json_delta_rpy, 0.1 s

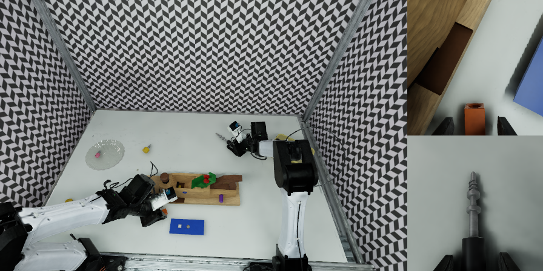R 524 -170 14, 53 55 -65, 71 -71 -2, 43. L 184 109 28, 24 -43 -87, -89 -45 -2, 41. Camera -110 -51 817, 65 2 -76, 4 -100 1

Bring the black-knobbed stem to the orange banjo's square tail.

{"right": {"grip": 0.47}, "left": {"position": {"x": 0.5, "y": -1.3, "z": -2.2}, "rotation": {"roll": 0.0, "pitch": 0.1, "yaw": -0.2}}}
